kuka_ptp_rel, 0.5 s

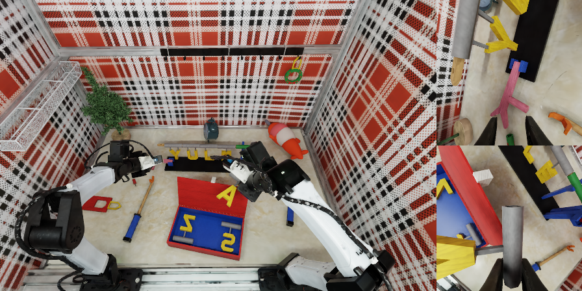R joints 33 71 78 -69 3 -22, 243 -158 250, 44 20 -88, 76 -61 23, 18. L joints -3 95 58 -10 17 75, 430 235 117, 64 -32 -69, -76 -21 -61, 32. Camera -124 -61 882, 65 -1 -76, -1 -100 0

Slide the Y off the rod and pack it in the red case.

R: PTP_REL {A1 -21.06, A2 -3.79, A3 -4.97, A4 4.72, A5 -10.48, A6 -5.13}
R: GRIP(14.3)
L: PTP_REL {A1 -11.75, A2 -1.51, A3 -1.66, A4 7.30, A5 -14.61, A6 1.74}
